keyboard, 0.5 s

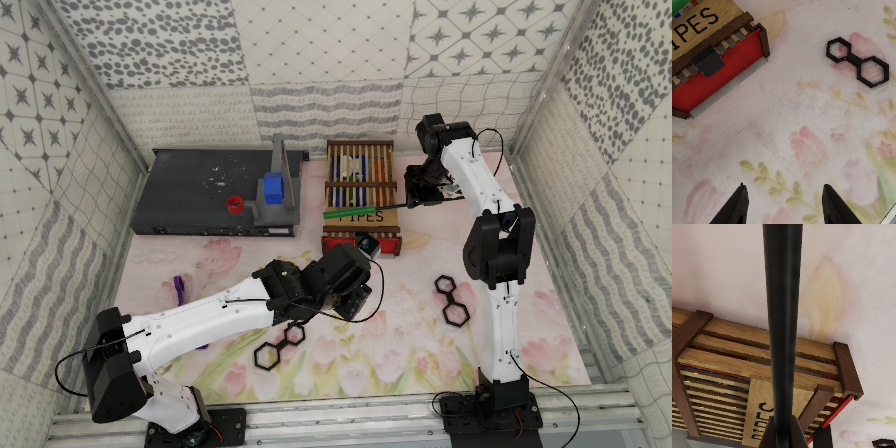R 171 799 606, -24 97 6, 19 11 -98, 8. L 26 737 352, 41 79 46, 74 0 -67, 46. Camera 928, -2 82 57, 100 2 0

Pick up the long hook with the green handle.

R> x8 L> x1
